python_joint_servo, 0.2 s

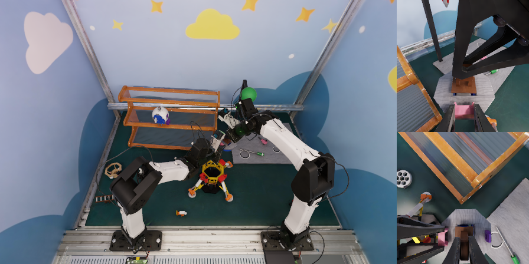R joints 25 104 99 -54 -11 -17, 402 -82 207, 36 38 -85, 70 -71 -2, 10. L joints -43 103 55 30 2 0, 370 -52 172, 67 -67 -30, -70 -71 1, 24. Camera -138 74 882, 64 -2 -77, 0 -100 2
right.servo_j([0.429, 1.820, 1.730, -0.935, -0.197, -0.289])
right.gripper.move(0.010)
left.servo_j([-0.755, 1.796, 0.956, 0.531, 0.028, -0.008])
left.gripper.move(0.024)

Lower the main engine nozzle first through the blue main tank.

right.servo_j([0.425, 1.837, 1.677, -0.895, -0.175, -0.297])
right.gripper.move(0.000)
left.servo_j([-0.755, 1.792, 0.954, 0.578, 0.037, -0.005])
left.gripper.move(0.010)
